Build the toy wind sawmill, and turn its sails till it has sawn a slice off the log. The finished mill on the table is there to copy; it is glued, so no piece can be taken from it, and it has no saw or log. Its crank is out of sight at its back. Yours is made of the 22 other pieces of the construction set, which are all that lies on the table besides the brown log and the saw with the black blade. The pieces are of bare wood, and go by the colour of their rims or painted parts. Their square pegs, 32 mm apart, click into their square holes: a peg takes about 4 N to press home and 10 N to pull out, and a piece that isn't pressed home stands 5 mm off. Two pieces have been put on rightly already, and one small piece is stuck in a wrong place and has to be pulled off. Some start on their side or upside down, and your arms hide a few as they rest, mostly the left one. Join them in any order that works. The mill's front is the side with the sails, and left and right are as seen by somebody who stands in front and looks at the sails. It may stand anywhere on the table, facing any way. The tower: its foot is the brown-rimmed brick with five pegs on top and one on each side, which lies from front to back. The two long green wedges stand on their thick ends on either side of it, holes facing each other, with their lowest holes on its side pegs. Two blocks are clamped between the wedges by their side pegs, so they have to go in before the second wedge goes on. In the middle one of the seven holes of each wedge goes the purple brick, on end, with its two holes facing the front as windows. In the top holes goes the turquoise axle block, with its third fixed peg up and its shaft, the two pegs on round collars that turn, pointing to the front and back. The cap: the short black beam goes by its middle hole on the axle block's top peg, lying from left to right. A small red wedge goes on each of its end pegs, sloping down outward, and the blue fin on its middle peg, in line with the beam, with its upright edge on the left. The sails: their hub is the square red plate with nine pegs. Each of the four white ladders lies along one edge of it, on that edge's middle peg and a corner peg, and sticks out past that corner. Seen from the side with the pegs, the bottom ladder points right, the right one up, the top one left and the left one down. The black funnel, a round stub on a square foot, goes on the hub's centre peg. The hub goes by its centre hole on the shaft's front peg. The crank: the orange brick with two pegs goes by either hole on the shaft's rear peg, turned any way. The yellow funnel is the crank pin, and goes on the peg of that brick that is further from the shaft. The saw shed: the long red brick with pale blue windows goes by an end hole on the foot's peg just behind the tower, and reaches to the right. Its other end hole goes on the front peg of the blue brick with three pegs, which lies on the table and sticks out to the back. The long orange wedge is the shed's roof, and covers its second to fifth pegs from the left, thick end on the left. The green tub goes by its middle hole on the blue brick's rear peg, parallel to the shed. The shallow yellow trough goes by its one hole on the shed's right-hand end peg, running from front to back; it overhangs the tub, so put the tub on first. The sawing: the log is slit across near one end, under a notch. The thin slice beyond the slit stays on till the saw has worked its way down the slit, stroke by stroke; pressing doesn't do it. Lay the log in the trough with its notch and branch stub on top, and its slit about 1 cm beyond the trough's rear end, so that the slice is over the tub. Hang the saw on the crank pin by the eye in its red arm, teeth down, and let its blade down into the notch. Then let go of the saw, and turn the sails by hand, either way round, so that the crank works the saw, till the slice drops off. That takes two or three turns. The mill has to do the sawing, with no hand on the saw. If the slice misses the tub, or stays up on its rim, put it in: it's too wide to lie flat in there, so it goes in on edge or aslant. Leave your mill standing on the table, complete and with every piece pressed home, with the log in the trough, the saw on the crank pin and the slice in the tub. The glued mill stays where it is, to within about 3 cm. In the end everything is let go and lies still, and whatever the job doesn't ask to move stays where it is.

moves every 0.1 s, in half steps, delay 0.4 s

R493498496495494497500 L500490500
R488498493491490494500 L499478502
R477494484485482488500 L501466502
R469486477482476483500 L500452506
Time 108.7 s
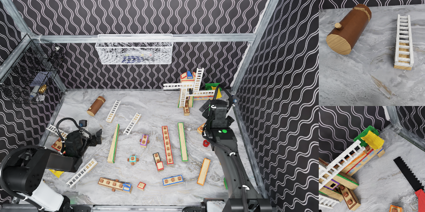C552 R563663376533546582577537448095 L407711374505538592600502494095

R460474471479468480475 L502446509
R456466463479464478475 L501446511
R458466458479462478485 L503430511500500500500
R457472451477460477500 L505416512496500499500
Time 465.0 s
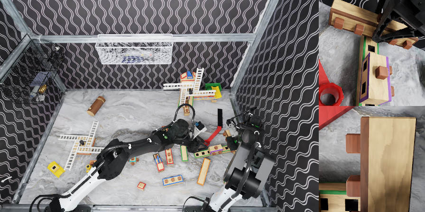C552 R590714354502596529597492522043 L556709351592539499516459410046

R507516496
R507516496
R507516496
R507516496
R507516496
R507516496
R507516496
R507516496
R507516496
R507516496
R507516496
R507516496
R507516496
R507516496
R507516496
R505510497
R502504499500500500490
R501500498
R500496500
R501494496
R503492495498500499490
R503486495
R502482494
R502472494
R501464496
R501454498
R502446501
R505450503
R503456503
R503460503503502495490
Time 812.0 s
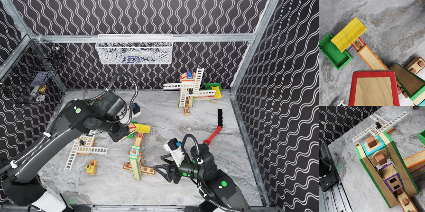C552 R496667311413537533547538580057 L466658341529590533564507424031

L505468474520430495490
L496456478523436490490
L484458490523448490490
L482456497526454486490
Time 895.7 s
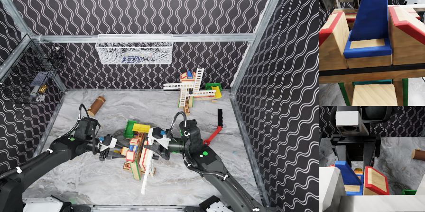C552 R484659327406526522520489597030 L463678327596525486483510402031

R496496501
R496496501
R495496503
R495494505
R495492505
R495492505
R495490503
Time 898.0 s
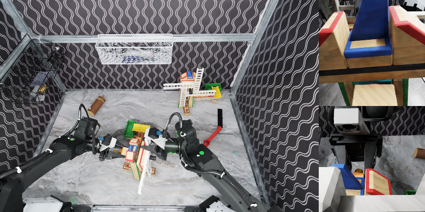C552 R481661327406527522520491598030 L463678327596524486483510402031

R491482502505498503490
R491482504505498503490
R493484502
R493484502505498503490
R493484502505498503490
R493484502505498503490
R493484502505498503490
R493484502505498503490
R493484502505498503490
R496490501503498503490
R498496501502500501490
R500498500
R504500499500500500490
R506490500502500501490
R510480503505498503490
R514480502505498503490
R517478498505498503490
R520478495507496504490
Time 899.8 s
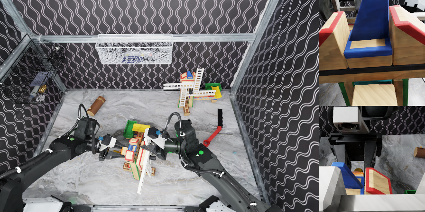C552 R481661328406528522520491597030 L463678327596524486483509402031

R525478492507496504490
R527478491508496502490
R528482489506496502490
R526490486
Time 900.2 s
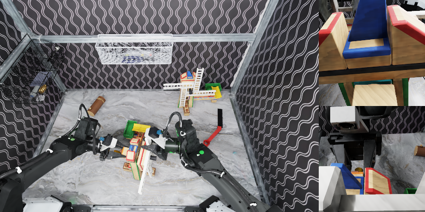C552 R482662328407528522520492598030 L464678327596525486483511402031

R526494486
R522496487
R516496486
R512498487
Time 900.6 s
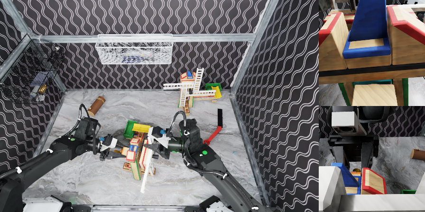C552 R485659328406526523521489597030 L464678327596525486483511402031

R511498489
R511498489
R511498489
R509496490
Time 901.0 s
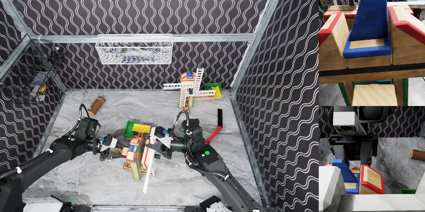C552 R486659328406525523520489597030 L464678327596525486483511402031

R506498493
hold
hold
hold
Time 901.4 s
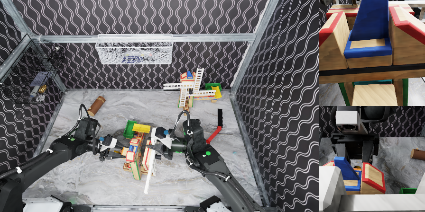C552 R487659327406525522520489597030 L463678327596525486483510402031

hold
hold
hold
hold
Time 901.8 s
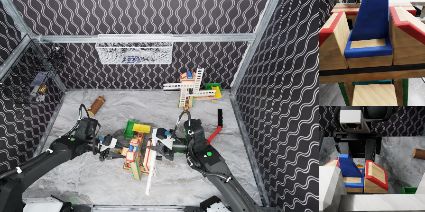C552 R488659326406526521519489598030 L463678327596525486483510402031

R493500502
R487500503
R487500503
R484500506502504501490
R482500506
R481502507
R485504508
R489506510
R491506510
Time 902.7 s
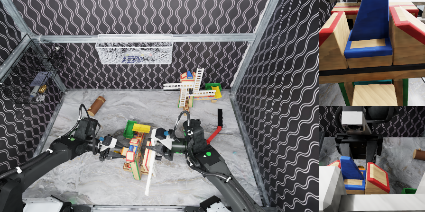C552 R487658326406526521518488598030 L463678327596525486483510402031

R494506509
R494508509
R494506507
R494506507
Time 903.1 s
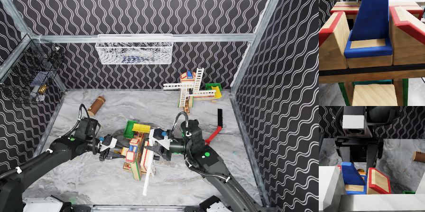C552 R485658326406525521518488597030 L463678327596525486483510402031

R496506507
R497506505
R499506502
R500506500
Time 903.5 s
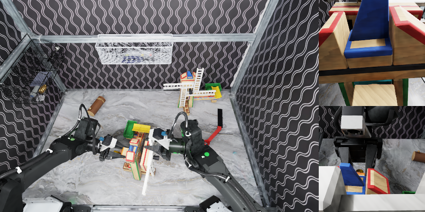C552 R485658326406525522519488597030 L463678327596525486483510402031

R501506498
R501506498
R501506498
R501506498
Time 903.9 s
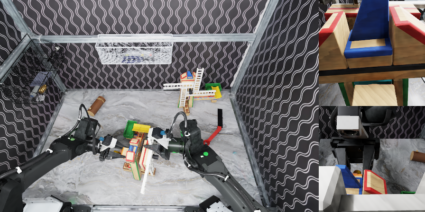C552 R484658327406525523520488597030 L463678327596525486483510402031

R501506498
R501506498
R501504498
hold
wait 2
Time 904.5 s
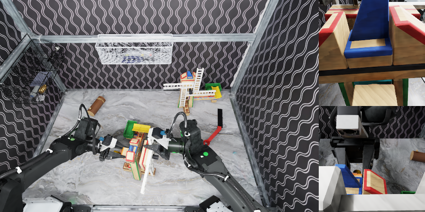C552 R484658327406525523521488597030 L463678327596525486483510402031

hold
R498500499
R498498501
R496498501
R493498502
R493498504
R494498507
R494496507
R494494507
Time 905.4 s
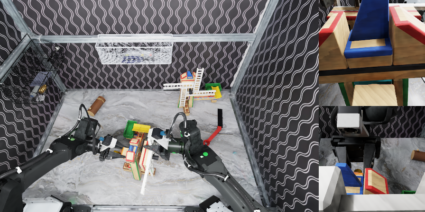C552 R484659327406526523520488597030 L463678327596525486483510402031

R494494507
R494494507
R494494509
R494492507
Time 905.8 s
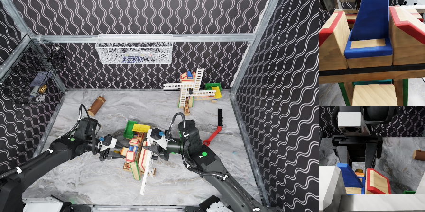C552 R483659327406526522519489597030 L463678327596525486483510402031

R494492509
R494492509
R494492509
R494490509
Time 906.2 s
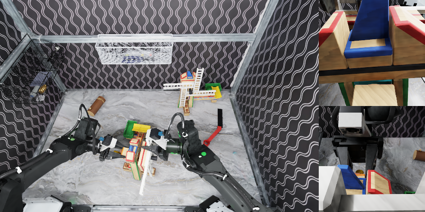C552 R483660327406526522519489597030 L463678327596525486483510402031

R492490508
R492492508
R490492508501500502490
R490490508
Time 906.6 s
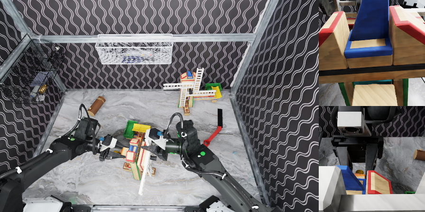C552 R482660327406526522519489597030 L463678327596525486483510402031

R490490506
R490488506
R490488506
R490488506
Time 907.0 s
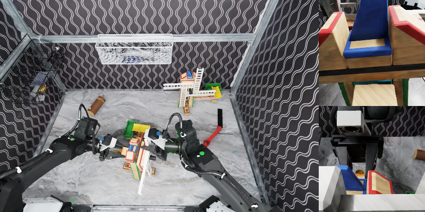C552 R481661327406527522520489597030 L463678327596525486483510402031

R491488504
R493486504
R493486504
R493484504
R493486502
R493484502
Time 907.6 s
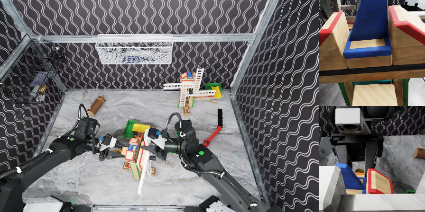C552 R481661327406527522520490598030 L463678327596525486483510402031

R493484502
R493484502
R493484502
R495490503503500503490
R498496501502500501490
R500498500
R504500499500500500490
R508492502501500502490
R511482505503498503490
R515482504
R518482501
R523482498
R526484497
R527484493
R528486489
R530488487
R530492487
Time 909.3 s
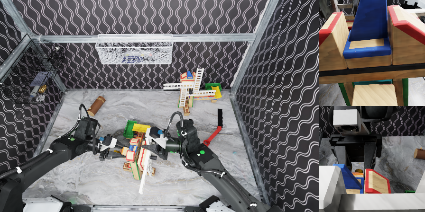C552 R482661328406526521519491598030 L463678327596525486483511402031

R524496488
R518496488
R513498489
R513498491
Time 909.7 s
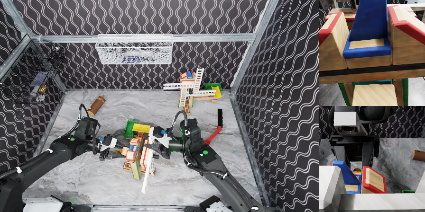C552 R485659328406525522520489597030 L463678327596525486483511402031

R513496491
R513496491
R510496492
R506496493
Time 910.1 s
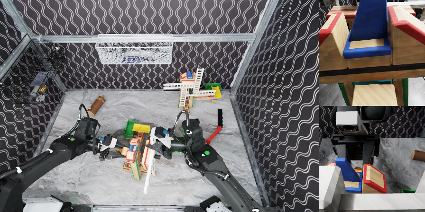C552 R486659328405525521519489598030 L463678327596525486483511402031

R503496497
hold
hold
hold
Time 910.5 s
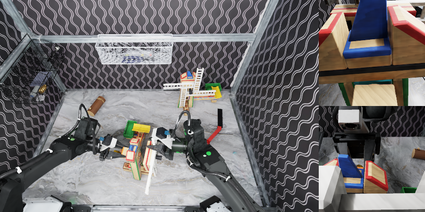C552 R488659327406525521519489598030 L463678327596525486483511402031

hold
hold
R495500503
R489498503502502501490
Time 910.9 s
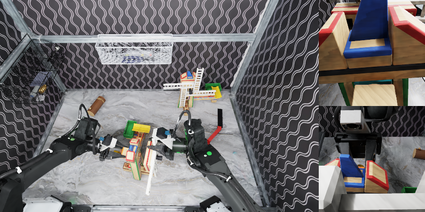C552 R488659326406526520518490598030 L463678327596525486483510402031

R484500504
R482500506503502503490
R481500507
R483504510
R487510511
R487512511
R489514510
